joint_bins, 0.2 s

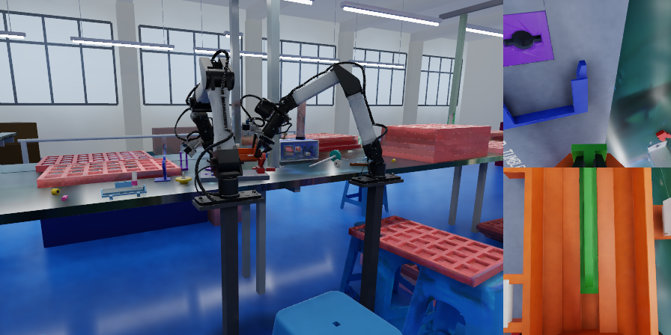R joints 49 111 82 -28 -1 -29, 322 60 107, 35 43 -83, 93 -27 25, 68. L joints -4 106 78 -52 22 -78, 372 219 90, 13 -39 -91, 93 -27 24, 5. Camera -882 649 288, 89 -42 -18, -43 -90 0

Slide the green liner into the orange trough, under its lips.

128 128 128 128 130 129 75 128 128 128 128 127 128 0
